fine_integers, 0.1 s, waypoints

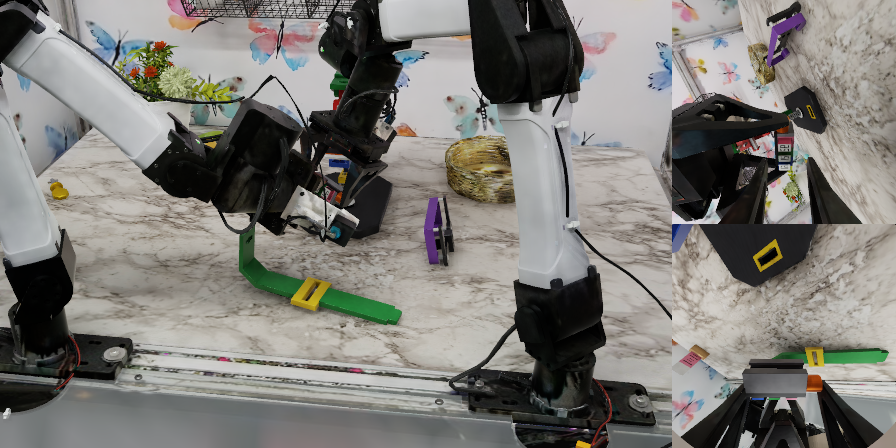R 263 -5 134, -10 37 -92, -50 -82 -27, 67. L 234 10 137, 84 -37 -40, -23 43 -87, 36. Camera -722 -154 617, 87 12 -48, 14 -99 0
26270,-476,13351,-26989,6950,2795,6709,23378,1027,13659,-8896,19604,-10493,3574

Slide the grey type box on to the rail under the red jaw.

26836,-941,14716,-27145,5615,864,5628,21098,5351,14688,-8889,19622,-10507,3638
